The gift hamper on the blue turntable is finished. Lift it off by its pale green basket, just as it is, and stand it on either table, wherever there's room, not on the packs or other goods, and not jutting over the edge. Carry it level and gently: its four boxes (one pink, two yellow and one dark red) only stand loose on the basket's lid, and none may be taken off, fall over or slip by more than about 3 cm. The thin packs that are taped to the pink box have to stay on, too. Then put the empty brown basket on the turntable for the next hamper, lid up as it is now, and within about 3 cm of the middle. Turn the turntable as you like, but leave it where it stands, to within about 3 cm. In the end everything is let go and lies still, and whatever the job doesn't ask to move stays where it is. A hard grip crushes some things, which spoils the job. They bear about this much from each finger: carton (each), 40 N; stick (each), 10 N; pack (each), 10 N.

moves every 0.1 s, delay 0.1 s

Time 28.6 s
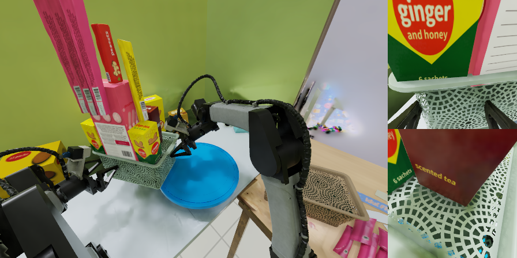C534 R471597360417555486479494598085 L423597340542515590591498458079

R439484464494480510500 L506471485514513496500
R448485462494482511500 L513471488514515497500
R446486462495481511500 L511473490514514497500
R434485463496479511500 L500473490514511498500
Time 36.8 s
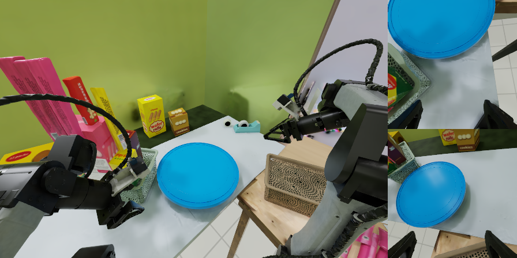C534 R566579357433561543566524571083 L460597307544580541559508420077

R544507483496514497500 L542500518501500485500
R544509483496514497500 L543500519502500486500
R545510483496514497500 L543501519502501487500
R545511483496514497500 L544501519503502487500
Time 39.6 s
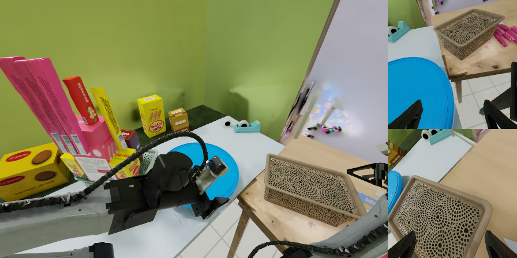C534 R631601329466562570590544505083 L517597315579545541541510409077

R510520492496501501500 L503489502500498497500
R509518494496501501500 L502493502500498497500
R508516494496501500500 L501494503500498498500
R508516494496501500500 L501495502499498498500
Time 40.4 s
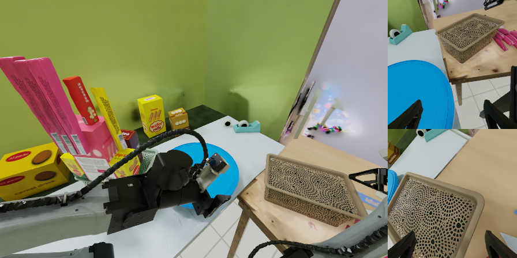C534 R633606327466564569589546502083 L518594315580543542543510410077

hold
R500498500
hold
hold
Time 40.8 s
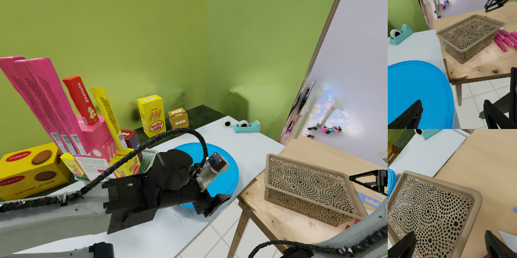C534 R634606326466564568589546501083 L518594315580543543543509410077

hold
R500500500500500500514 L508498504502497496509
R500502501500500500509 L516496508503494492509
R499505501500500501506 L527501508502492490505
R499508501 L532507507502491489500
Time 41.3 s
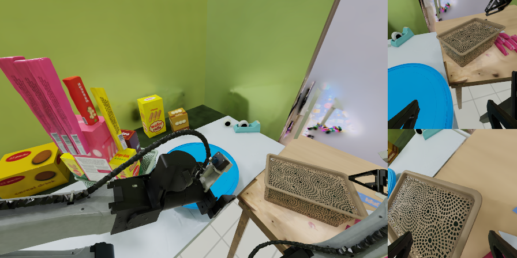C534 R634606326466564569589545502092 L523593316580539545546509412085

R498511501500500502500 L536511506501491489500
R496514501499500504500 L537511506501491487500
R495514500499500504500 L528506507502492488500
R494515500499500505500 L528505506502492488500
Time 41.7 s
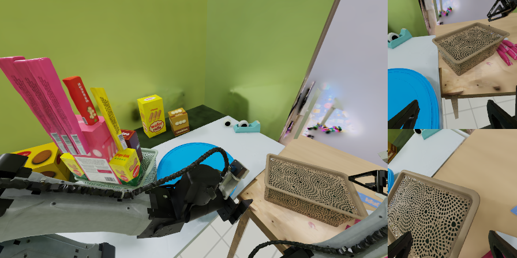C534 R634607326467565569590544502092 L534600315580536549550506414085

R494515501499500505500 L530504506502493488500
R494515501499500505500 L531507505502494489500
R494516501499500505500 L531511506502495489500
R493516501499500506500 L531512506502495489500
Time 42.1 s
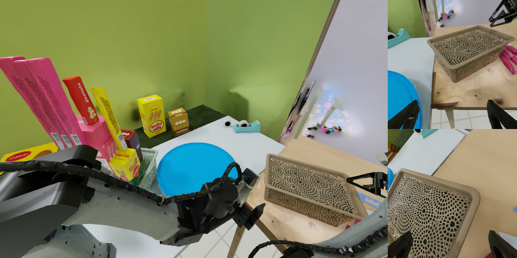C534 R634610326466564568589546502092 L544606316579530553554503416085

R493516501499500506500 L531512506502496489500
R492516502499500506500 L531515506503498489500
R492516502499500505500 L530516508504499489500
R492515502499500505500 L526515508504499490500
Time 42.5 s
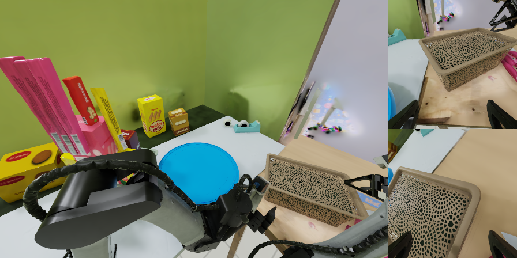C534 R633613326464564568588548501092 L554614317580524555556500417085

R493510502500500503500 L524516512504501490500
R493505502500501501500 L524517515505502490500
R493503502 L518514514505503492500
R492501502500501500500 L517515516506504494500
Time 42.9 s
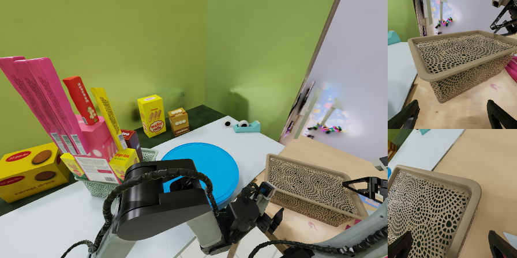C534 R632615326464564568587548501092 L564621320582516555556498417085

R493498503501502499500 L518512519507505493500
R488499506 L521510520508505493500
R485498509 L519513519509505494500
R483498511 L514513515508504497500
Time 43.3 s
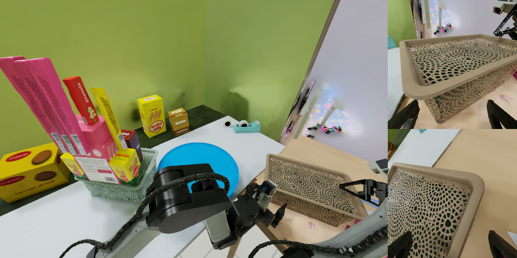C534 R631617326464564568587549500092 L571625326584506554554497416085

R482498513 L512512513507504498500
R482498511 L508513510504503501500
R484497510502500500500 L506514509502502503500
R480494508501500504500 L507513499501504504500
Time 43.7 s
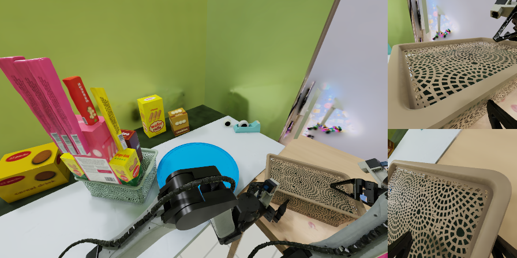C534 R626619328464565567587549500092 L576626331585500553553499415085

R478492507501500507500 L508513492501507504500
R474491506500500510500 L509513488501508504500
R472490506500499511500 L509513488501509504500
R470489505500499512500 L509513487501509504500
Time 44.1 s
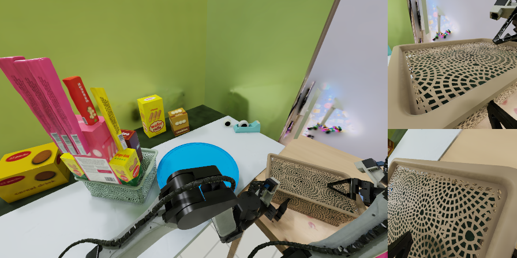C534 R625620328464565567587549499092 L577626332585499553553499415085

R467489505500499514500 L510513485501510504500
R464488505499499516500 L511513483501511504500
R461487505499499518500 L512513480501512504500
R458487504498498519500 L513513478501514504500
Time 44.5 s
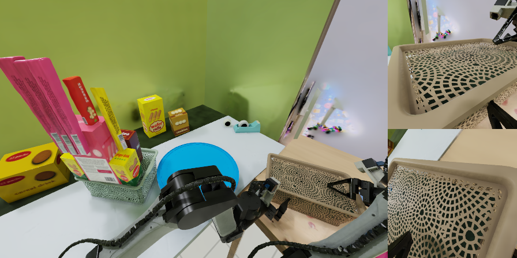C534 R625620328465565567588548499093 L577626332585499553553499415085

R455486504498498521500 L515512476501515505500
R455486504498498521500 L515512476501515505500
R455486504498498521500 L514512476501514504500
R455486504498498521500 L514512476501514504500
R456486504498498521500 L514512476501514504500
R455486504498498521500 L514512476501514504500
R455486504498498521500 L514512476501514504500
R455486504498498521500 L514512476501514504500
R456486504498498521500 L514512476501514504500
R455486504498498521500 L514512476501514504500
R454485504499499521500 L514503478503514502495
R452483504500499522500 L513493480505514499495
R453482505501499524500 L512478479507513497500
R454480505502500527500 L510465478509513495506
R455479506502500529500 L509456478510513494500
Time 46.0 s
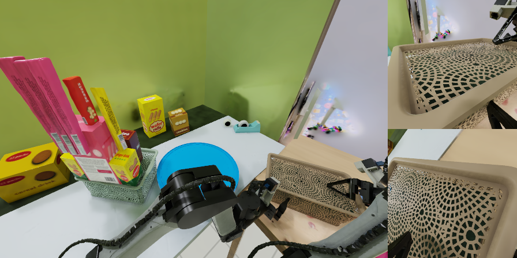C534 R625620328465565568588548500093 L577626332585499553553499415084

R455478506502500530500 L508448478512512493500
R456472506502500530500 L507443478511512493500
R456466506502500529500 L507440478511512494500
R456459507503499525500 L506436478510512492500
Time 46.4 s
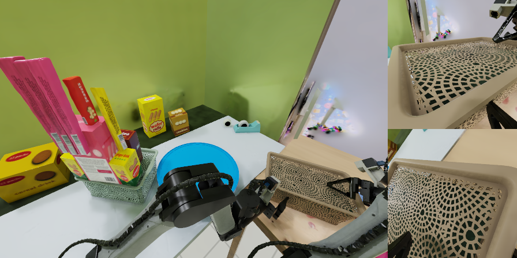C534 R624618329463563568586551500093 L576624332585501553553502415084

R456454509503499520500 L505434478510511490500
R457459508503499519500 L507441478509512489500
R458463508502499518500 L508449478508512490500
R459467508502499519500 L509457478508512491500
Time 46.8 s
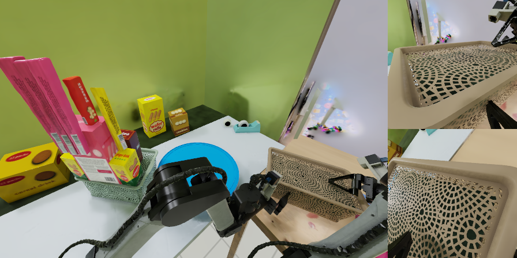C534 R623614329462562569586552501093 L575617332585500553553504415083

R460471508502499520500 L509461478508512491500
R460472507502499520500 L509461478508512491500
R460472507502499520500 L509461478508512491500
R460472507502499520500 L509461478508512491500
R460472507502499520500 L509461478508512491500
R457463507501499522500 L509459478507512493500
R454454506500499524500 L508457478506512495500
R449440507500498524500 L503447479505510497500
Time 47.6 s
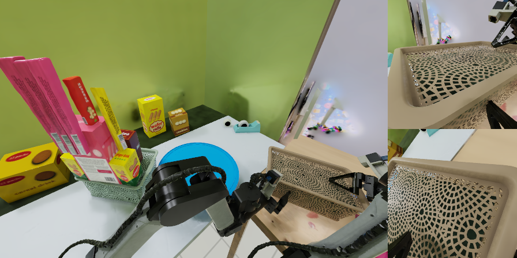C534 R623613329462562569586552501093 L575615332585499553553504415083

R449445507501498523500 L503452480505510497500
R446437507501498521500 L500449481504509498500
R449447506501499521500 L503460480504510497500
R439442510502497519500 L490456482503507498500
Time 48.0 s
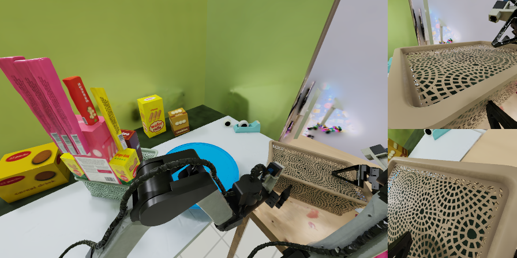C534 R621604330461562569586551502093 L573607333584501554554504416082

R441450509501497520500 L492463482504508497500
R433443513502496518500 L481455484503505498500
R441452509502497519500 L490458484504507496500
R434458511501496521500 L482459484503505496500
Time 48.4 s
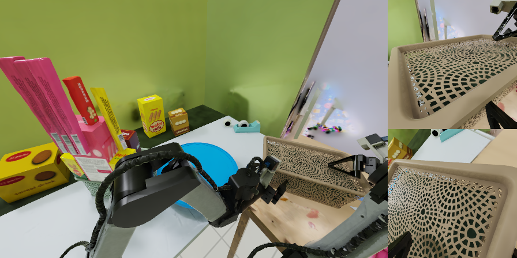C534 R615597332461562568587549505093 L567602333582505557556505418082

R430465512500496523500 L477460486503504495500
R435470510500496524500 L482467486503505495500
R438471508500497523500 L485466488503505495500
R436472510501497521500 L482469488503505495500
